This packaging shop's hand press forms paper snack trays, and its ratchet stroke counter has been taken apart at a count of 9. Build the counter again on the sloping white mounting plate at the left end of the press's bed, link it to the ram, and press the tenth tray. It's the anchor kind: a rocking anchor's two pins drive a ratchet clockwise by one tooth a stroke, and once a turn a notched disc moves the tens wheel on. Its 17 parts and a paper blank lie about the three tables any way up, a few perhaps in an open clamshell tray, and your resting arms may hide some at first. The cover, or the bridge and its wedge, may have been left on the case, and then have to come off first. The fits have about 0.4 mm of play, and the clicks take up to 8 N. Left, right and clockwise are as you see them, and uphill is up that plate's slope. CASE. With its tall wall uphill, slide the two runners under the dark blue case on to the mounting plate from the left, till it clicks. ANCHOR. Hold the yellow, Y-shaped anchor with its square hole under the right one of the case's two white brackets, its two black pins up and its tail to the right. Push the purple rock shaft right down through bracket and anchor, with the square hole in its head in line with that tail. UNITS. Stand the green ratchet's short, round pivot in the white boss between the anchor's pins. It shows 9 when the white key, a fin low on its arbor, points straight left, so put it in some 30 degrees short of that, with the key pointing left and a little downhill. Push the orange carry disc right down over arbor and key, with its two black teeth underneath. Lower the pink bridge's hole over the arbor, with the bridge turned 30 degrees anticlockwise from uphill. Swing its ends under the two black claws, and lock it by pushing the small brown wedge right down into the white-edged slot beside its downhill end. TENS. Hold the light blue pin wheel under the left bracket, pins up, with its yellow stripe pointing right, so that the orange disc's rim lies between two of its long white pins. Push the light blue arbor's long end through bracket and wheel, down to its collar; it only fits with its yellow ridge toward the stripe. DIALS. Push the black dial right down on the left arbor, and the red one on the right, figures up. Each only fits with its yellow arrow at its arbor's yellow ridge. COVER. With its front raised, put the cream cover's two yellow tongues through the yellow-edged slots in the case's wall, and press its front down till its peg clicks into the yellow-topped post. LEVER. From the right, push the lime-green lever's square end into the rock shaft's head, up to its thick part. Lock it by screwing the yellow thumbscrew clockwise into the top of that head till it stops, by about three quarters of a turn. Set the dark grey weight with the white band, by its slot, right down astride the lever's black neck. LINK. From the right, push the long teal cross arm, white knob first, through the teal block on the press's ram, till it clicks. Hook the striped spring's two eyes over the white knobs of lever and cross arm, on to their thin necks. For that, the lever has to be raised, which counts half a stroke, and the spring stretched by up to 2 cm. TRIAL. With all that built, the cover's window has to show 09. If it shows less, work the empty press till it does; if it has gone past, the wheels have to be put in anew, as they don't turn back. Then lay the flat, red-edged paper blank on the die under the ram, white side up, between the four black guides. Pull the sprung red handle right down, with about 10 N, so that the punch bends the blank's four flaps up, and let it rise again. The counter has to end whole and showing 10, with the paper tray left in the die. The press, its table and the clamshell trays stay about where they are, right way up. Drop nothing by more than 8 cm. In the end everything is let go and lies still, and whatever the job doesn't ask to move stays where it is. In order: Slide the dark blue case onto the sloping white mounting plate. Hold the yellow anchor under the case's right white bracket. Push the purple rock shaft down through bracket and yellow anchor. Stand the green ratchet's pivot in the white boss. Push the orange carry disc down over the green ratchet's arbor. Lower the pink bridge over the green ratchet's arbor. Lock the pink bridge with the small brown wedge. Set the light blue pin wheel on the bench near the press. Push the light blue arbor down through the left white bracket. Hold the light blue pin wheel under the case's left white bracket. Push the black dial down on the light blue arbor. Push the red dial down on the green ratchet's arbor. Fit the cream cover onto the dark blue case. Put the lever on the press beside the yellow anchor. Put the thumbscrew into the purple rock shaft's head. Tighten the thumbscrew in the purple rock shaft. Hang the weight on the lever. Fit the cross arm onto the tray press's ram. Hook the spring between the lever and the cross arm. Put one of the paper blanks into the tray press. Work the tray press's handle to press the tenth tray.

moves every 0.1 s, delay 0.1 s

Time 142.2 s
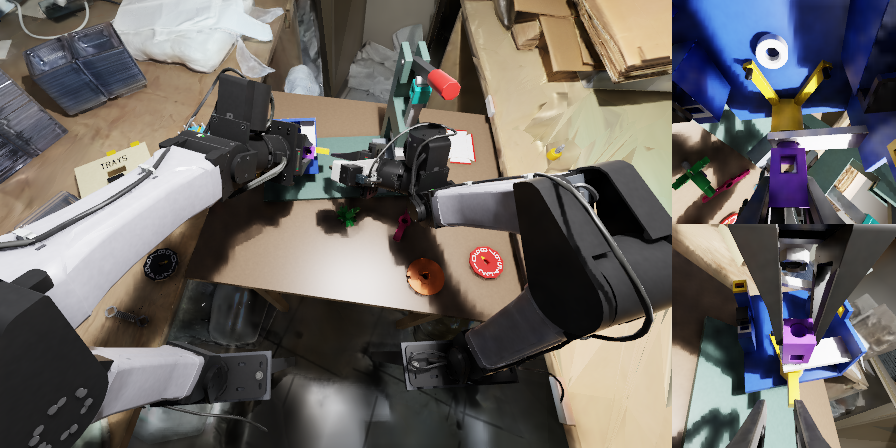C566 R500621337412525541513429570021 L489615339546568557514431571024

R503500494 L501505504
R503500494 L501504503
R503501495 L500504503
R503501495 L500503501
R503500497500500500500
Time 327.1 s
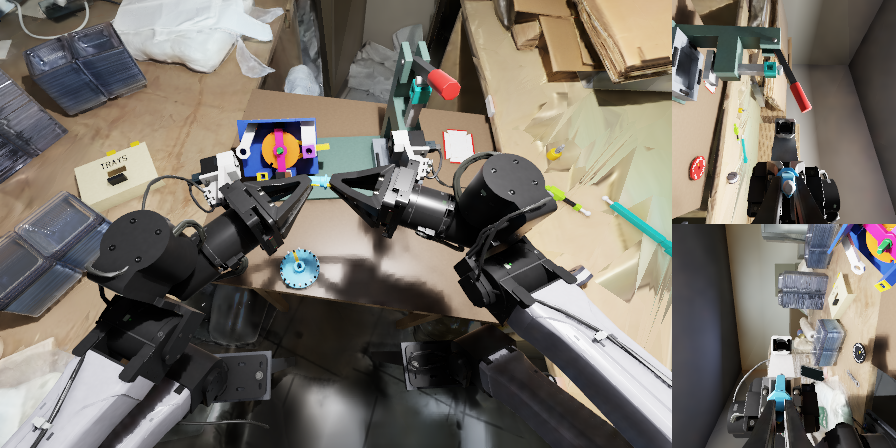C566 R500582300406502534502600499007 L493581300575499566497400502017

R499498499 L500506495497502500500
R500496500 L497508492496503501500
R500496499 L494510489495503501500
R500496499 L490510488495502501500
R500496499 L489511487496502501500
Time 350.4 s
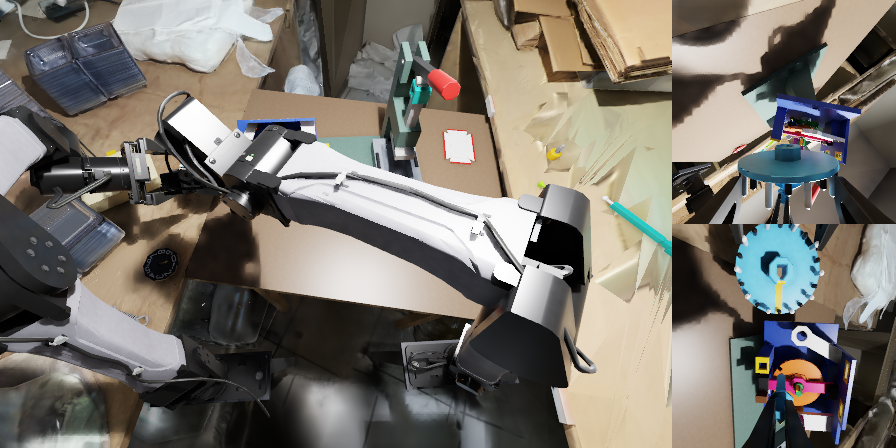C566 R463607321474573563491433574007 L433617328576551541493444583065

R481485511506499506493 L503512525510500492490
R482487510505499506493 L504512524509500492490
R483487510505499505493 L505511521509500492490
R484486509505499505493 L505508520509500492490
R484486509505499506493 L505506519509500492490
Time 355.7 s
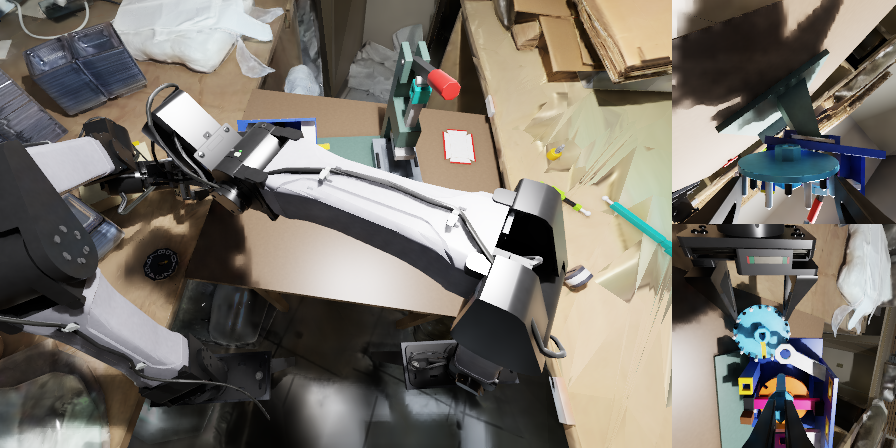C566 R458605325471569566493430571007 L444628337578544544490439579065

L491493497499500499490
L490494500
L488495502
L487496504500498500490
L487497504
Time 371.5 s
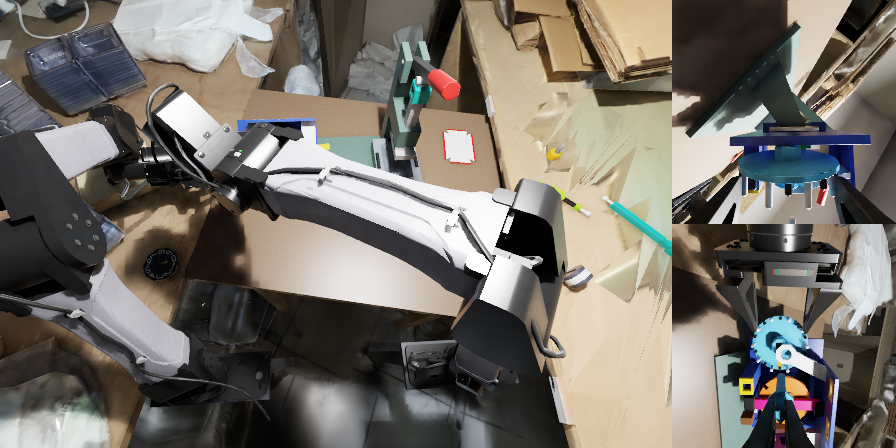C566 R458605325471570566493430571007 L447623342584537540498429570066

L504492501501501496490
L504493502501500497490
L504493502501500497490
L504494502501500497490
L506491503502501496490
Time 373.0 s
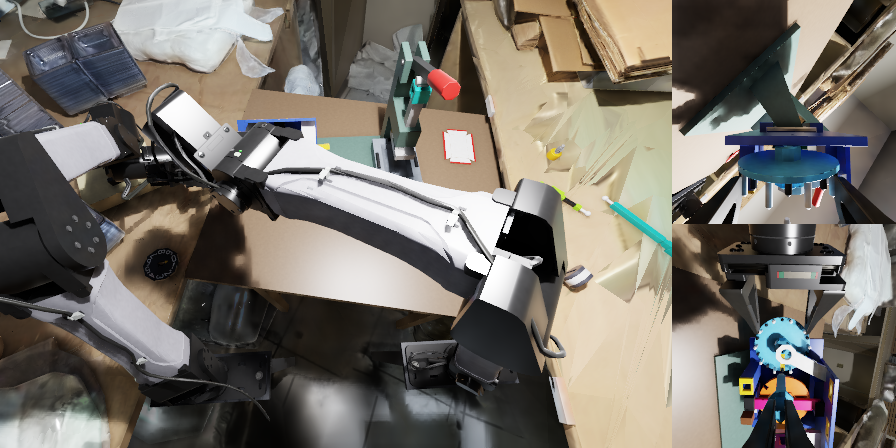C566 R458605325471570566493430571007 L448623343583537541495430571066

L509491501501502497490
L508493501501502497490
L508495500500502498490
L507494501501502498490
L507494501501502497490
L507494501501502497490
L507494501501502497490
L507494501501502497490
L507494501501502497490
L507494501501502498490
L507494501501502498490
L506494501501501497490
L506494501501501497490
L505494501
L504495501
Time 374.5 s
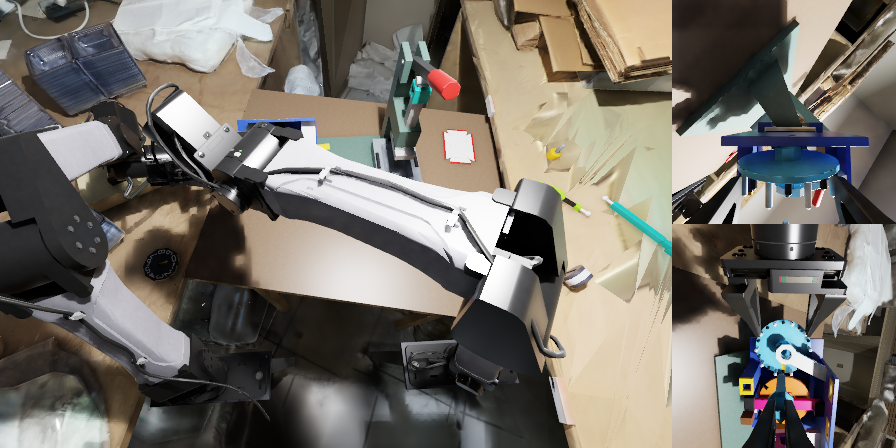C566 R458605325471570566493430571007 L449623343584536541496430571066

L504495500
L503495500
L502496500
L502496499
L502496499
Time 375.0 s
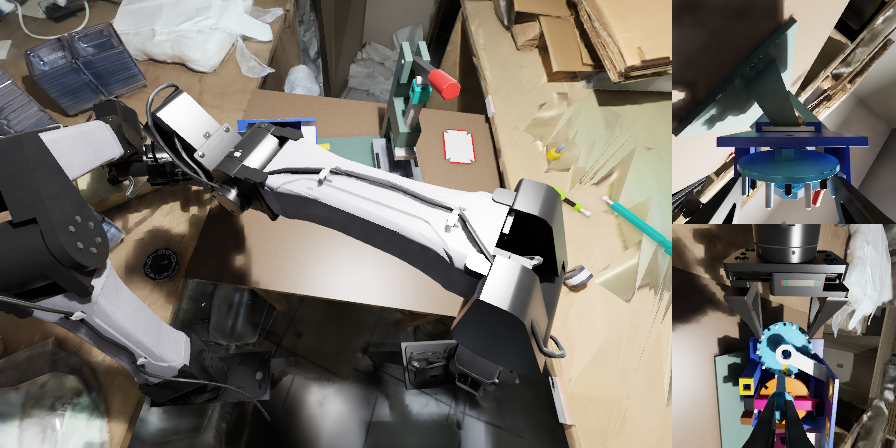C566 R458605325471570566493430571007 L450622344584536541496429571066

L501498499500500499490
L500500500499500501490
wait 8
L501498499499500500490
L502496499500501499490
L502496499
L502496499
L502496499
L502496499
L502496499
L502496499
L502496499
L502496499
L501498500
L501500501
hold
hold
hold
hold
L499502501500500501490
L498504502499500502490
L496507502499500503490
L495509503499499505490
L494511503499499505490
L494511503499499505490
L494511503499499505490
L494510503499499505490
L494510503499499505490
L494510503499499505490
L494510503499499505490
L495510503499499505490
L495510502499499504490
L495511502498499504490
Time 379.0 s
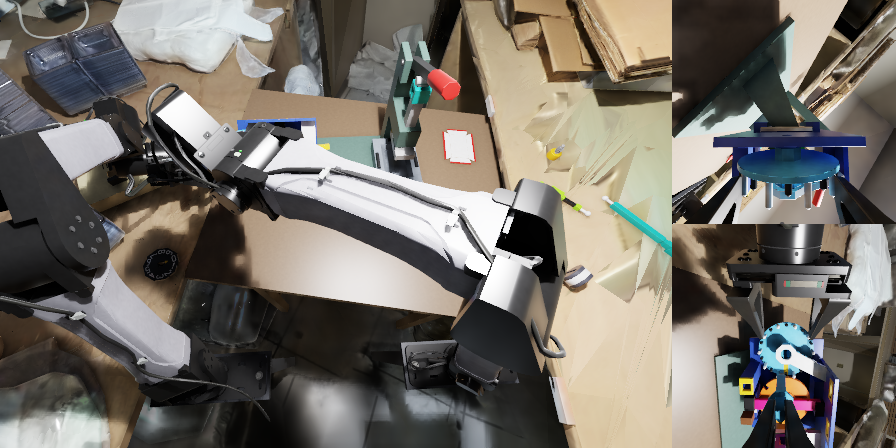C566 R458605325471570566493430571007 L450622344584536541497429570066

L495511502498499503490
L495511501498499503490
L496511500498499502490
L496512500498499502490
L496511500497499502490
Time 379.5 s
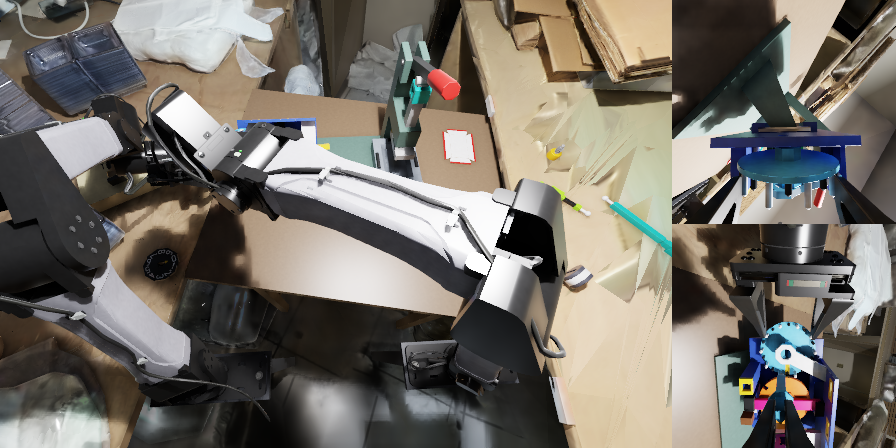C566 R458605325471570566493430571007 L449621344584537541498428570066

L497511500497499502490
L497511500497499502490
L497510500498499502490
L497510500498499502490
L498510500498499502490
L498510500
L499504500499499500490
L499499500500500499490
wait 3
L499499501
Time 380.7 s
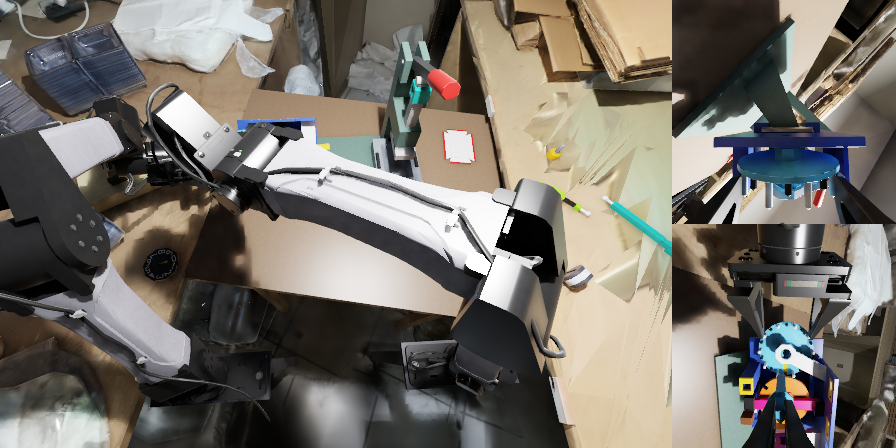C566 R458605325471570566493430571007 L450622344584537540497429570066

L500499501
L500498501
L500499501
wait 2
R499499502501500500493
R497498503502500501493
R495499506
R494499508
R491500511503500502493
R489501513503500502493
R488501514503500502493
R489500515503500502493
R491498513503500502493
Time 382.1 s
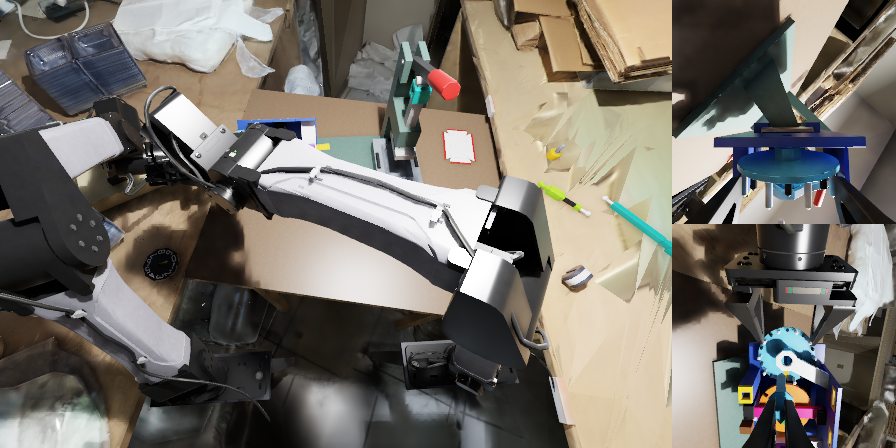C566 R456607326471569566493430571007 L450622344584537540498429570066

R493498512503500502493
R494499512502500502493
R494499512502500502493
R495500511
R496500509
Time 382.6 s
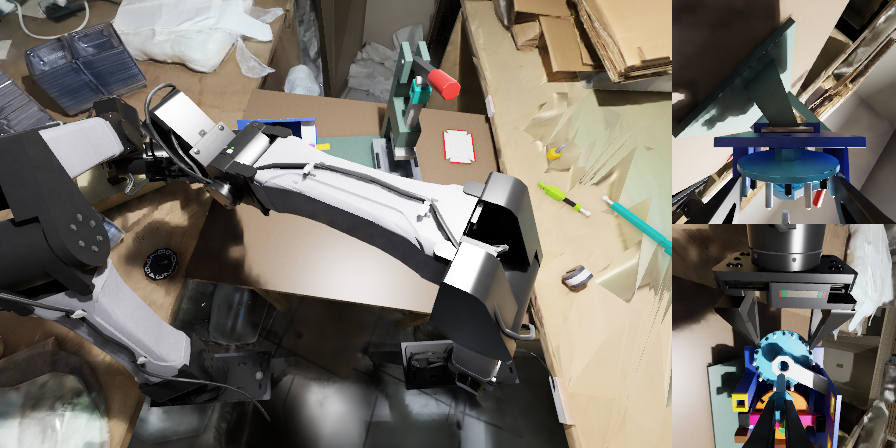C566 R455608328471569566494430571007 L450622344584537540497429571066

R497501508502500501493
R497501507
R497502506
R497502506
R497502506
R497502506
R497502506
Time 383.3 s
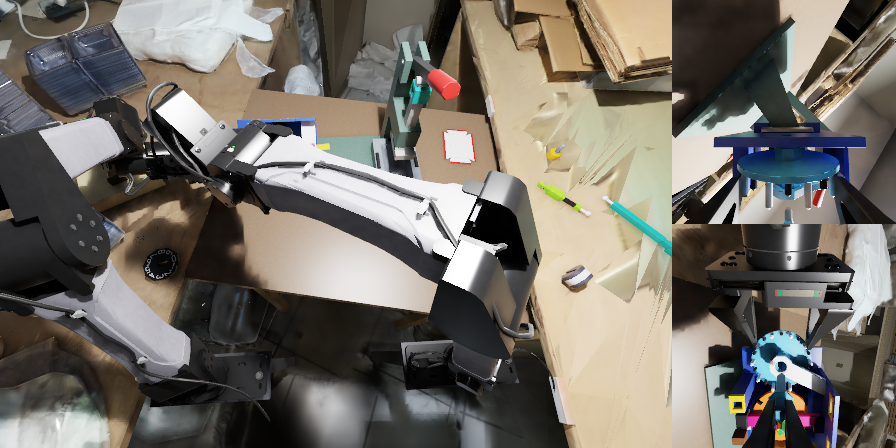C566 R455608329471569567495429570007 L450622344584537540497429571066

R498502506
R499500504
R499499502
hold
hold
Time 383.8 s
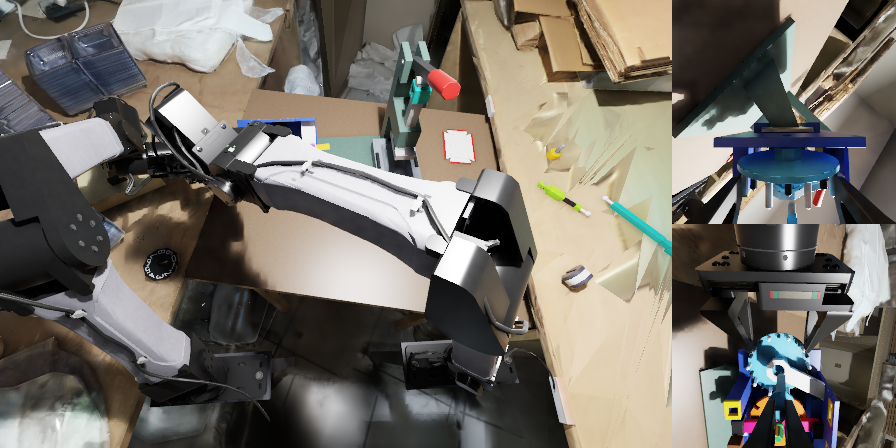C566 R454608331471568567495429570007 L450622344584537540497429570066

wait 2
R500500500
R500502500
R500503500499500499493
R500504500
R500505501
R500505501
R500503502
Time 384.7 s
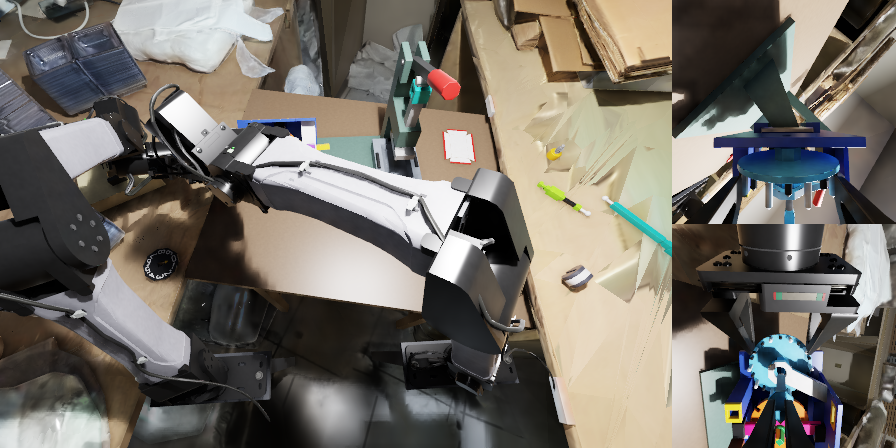C566 R454609331471568567494429570007 L450622344584537540497429570066

R500503502
R500502502
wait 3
R500501502
R500502503499501499493
R500503504
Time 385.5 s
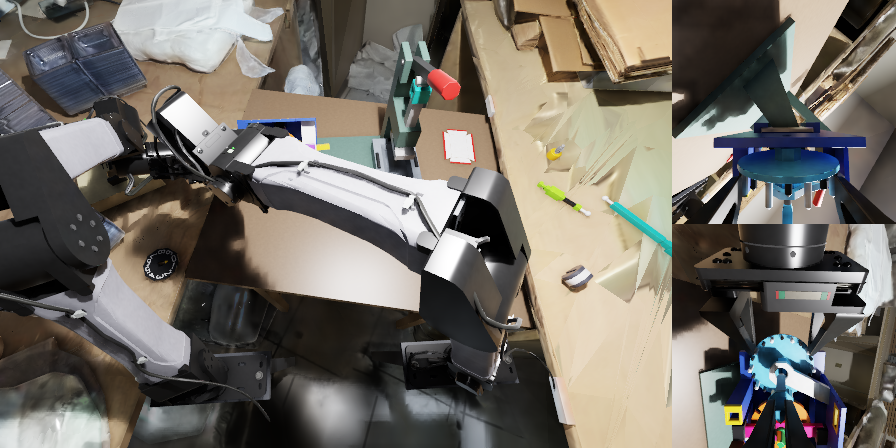C566 R454610331471568567494429570007 L450622344584537540497429570066

R500503504
R502504503
R501504503
R500505503
R500504503499501499493
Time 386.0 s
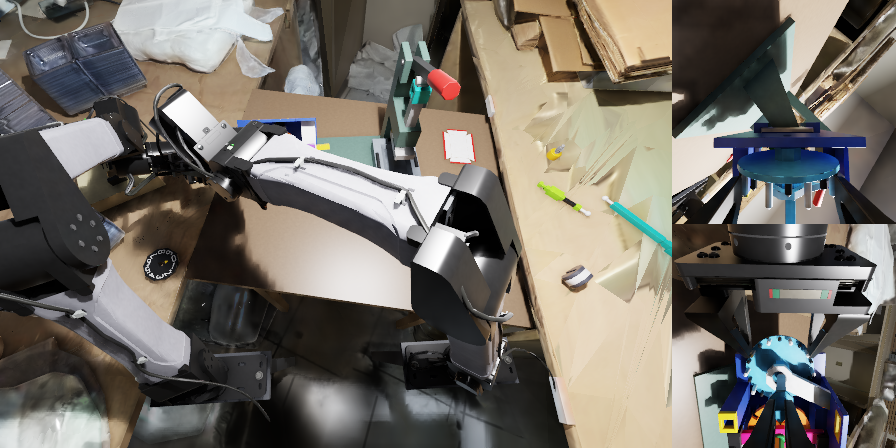C566 R454612333473569567495429570007 L450622344584537540497429570066

R499504503
R499503503
R500502503
R500502504
R499503504
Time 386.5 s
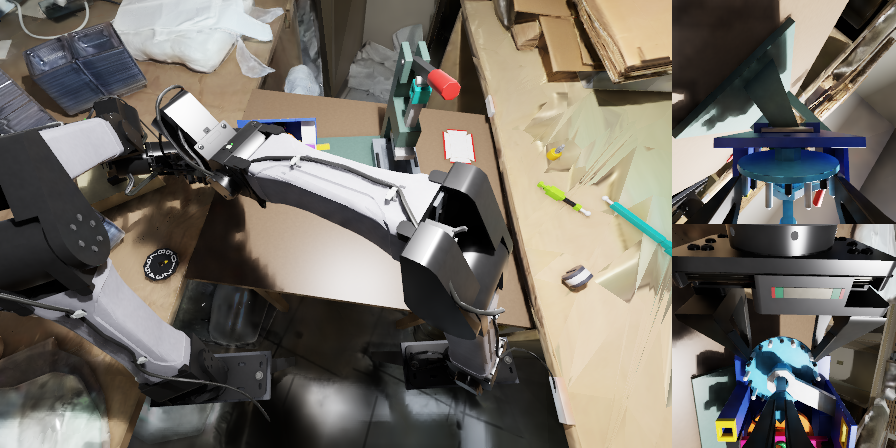C566 R454614335474569567494429571007 L450622344584537540497429570066

R499503504499501500493
R499502502
hold
hold
hold
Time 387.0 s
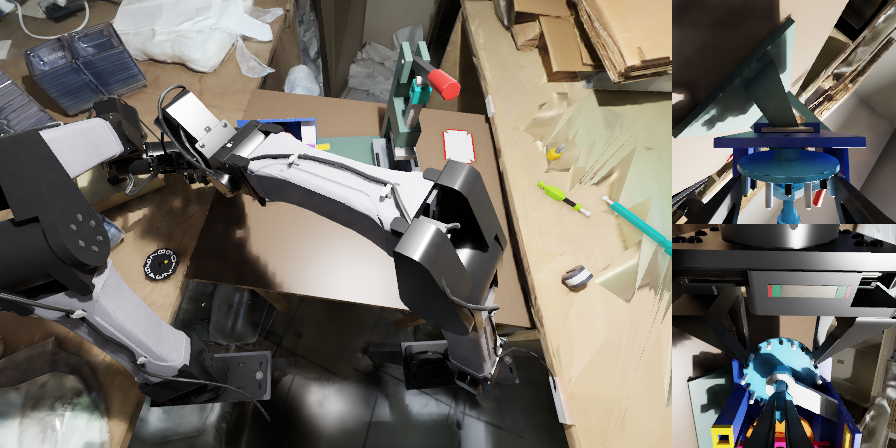C566 R454615336474570567495430571007 L450622344584537540497429570066

R496497501500498502493
R493496502501497504493
R493496502501497504493
R494497503502496505493
R495498503502495506493
R498500503502496505493
R500502502501497505493
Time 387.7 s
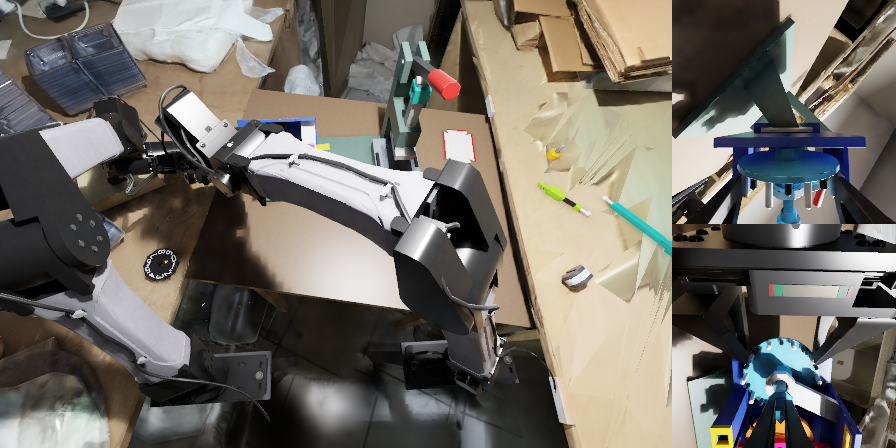C566 R453615336474569567494429571007 L449622344584537540497429570066

R502503502500498504493
R502503502500498503493
R502503501500498503493
R502502501500498502493
R502502500500498502493
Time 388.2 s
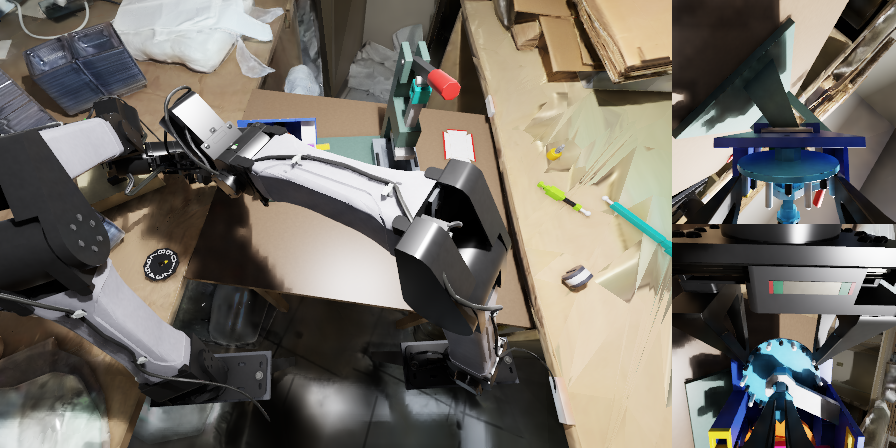C566 R454615337473569567494429570007 L449622344584537540497429570066

R502502500500498502493
R502502500
R502502500
R502502500
R502502500
R502502500 L500498499
R502502500 L500496498499500499490
R502502500 L500496498
R502502500 L501496498
R502502500 L501496498
R502502500 L501496498
R502502500 L501496498
R502502500 L501496498
R502502500 L501496498499500499514
R502502500 L501496498500500499512
R502501500 L500496499500500499511
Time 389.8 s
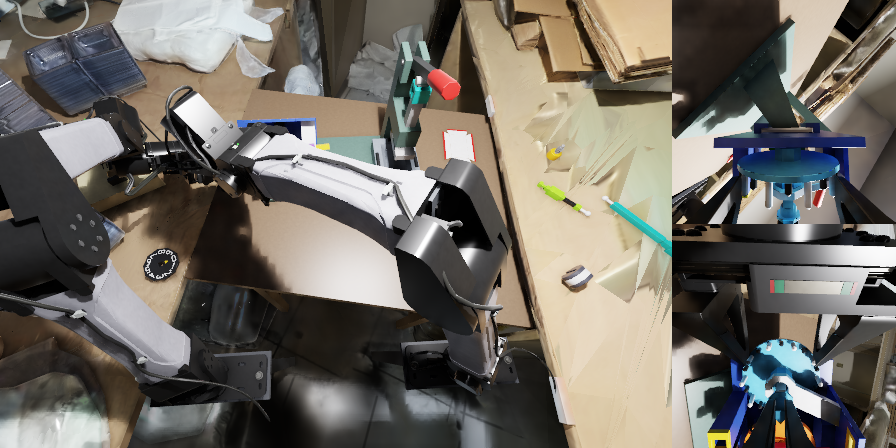C566 R454616337472569567494429570007 L449622344584537540497429570071

R502498498 L500496499
R501495496 L501496499
R501494495 L501496499
R500494496500499501493 L500496496499501499500
R498494498501498501493 L499497493498502498500
